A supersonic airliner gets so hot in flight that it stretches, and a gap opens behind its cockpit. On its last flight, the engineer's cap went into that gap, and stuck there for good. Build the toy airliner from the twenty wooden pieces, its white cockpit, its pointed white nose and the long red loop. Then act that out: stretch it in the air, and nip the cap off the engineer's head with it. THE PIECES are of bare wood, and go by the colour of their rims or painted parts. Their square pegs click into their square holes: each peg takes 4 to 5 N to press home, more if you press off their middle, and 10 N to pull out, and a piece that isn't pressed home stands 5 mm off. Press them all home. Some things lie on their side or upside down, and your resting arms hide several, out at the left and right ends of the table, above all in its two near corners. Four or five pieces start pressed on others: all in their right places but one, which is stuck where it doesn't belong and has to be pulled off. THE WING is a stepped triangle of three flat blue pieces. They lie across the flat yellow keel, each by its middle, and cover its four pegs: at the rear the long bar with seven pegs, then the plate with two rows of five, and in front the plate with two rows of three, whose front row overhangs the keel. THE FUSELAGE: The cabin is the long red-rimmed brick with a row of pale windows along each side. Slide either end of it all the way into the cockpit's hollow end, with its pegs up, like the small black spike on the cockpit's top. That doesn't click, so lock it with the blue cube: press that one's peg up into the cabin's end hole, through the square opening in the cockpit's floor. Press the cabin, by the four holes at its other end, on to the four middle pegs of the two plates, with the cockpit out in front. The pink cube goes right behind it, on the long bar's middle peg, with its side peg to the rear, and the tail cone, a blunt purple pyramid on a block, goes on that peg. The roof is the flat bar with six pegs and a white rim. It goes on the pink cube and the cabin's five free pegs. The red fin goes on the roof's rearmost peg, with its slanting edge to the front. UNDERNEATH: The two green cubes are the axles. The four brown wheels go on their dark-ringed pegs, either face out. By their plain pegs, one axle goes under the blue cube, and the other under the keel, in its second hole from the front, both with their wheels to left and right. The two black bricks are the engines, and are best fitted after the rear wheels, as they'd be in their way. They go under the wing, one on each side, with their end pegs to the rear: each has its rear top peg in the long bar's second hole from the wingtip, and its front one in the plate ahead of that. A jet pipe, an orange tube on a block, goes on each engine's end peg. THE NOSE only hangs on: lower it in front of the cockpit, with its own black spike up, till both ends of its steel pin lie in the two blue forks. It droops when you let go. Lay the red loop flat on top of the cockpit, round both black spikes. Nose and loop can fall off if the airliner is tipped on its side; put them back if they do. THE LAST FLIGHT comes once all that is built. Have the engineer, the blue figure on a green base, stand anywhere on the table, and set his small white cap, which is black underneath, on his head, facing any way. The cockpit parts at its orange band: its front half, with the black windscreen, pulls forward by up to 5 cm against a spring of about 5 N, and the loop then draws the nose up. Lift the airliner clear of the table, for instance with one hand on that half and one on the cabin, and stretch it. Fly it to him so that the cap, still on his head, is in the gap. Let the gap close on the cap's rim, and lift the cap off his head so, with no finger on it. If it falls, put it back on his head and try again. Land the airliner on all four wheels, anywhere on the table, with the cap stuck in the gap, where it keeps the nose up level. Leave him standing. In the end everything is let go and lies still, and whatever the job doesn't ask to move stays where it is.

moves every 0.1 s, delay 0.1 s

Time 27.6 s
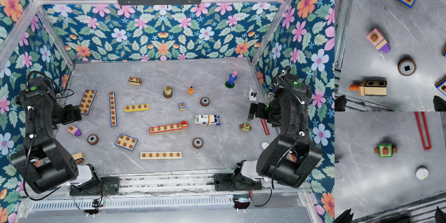C559 R601681346505600508595498468096 L398682344495599513593500536097

R497495496498499502500 L503492483495499498500
R497495497 L503491483495499498500
R498495497 L503490483495499498500
R498496497 L503492486496499498500
R498496497 L502493488497499499500
